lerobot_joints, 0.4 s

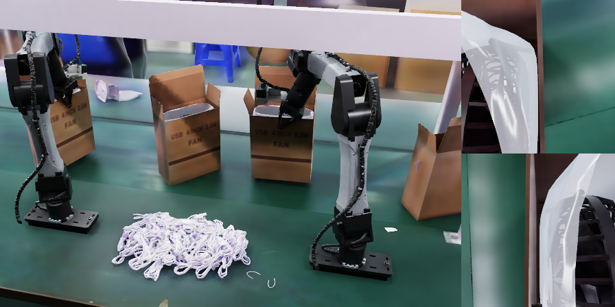R joints 27 103 102 -76 -18 -61, 311 -179 223, 5 37 -93, 100 -1 5, 2. L joints 23 91 93 -81 8 40, 295 503 230, 21 -5 -98, -29 -96 -1, 3. Camera -869 -282 869, 83 18 -54, 21 -98 0
{"right_j1.pos": 27.4, "right_j2.pos": 102.9, "right_j3.pos": 102.2, "right_j4.pos": -76.2, "right_j5.pos": -18.1, "right_j6.pos": -60.6, "right_grip.pos": 3, "left_j1.pos": 23.1, "left_j2.pos": 91.3, "left_j3.pos": 92.9, "left_j4.pos": -81.3, "left_j5.pos": 7.6, "left_j6.pos": 39.5, "left_grip.pos": 3}

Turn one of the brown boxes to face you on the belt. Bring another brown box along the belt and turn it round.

{"right_j1.pos": 27.2, "right_j2.pos": 104.3, "right_j3.pos": 102.1, "right_j4.pos": -77.1, "right_j5.pos": -22.5, "right_j6.pos": -60.8, "right_grip.pos": 0, "left_j1.pos": 19.9, "left_j2.pos": 94.0, "left_j3.pos": 96.1, "left_j4.pos": -84.7, "left_j5.pos": 14.1, "left_j6.pos": 59.3, "left_grip.pos": 0}
